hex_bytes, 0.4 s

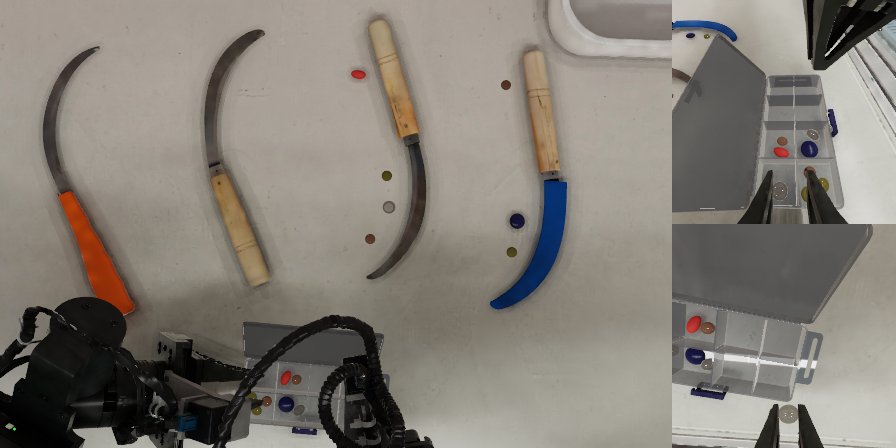R 53 624 -163, -1 97 24, 99 -3 15, 12. L -64 643 -121, 88 47 -6, -8 3 -100, 24. Camera 676, 3 100 7, 100 -4 0

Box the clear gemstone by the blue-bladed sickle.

7D780489380C7FF809EDB800800800800800800BF6
